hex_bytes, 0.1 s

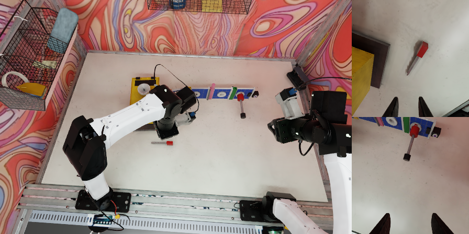R 320 602 301, -15 82 55, 96 0 27, 46. L -50 731 337, -13 99 10, 36 14 -92, 25. Camera 853, 0 88 48, 100 0 0

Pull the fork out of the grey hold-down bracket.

8008008008008008007D97C97DE7AA7FA892758B9D
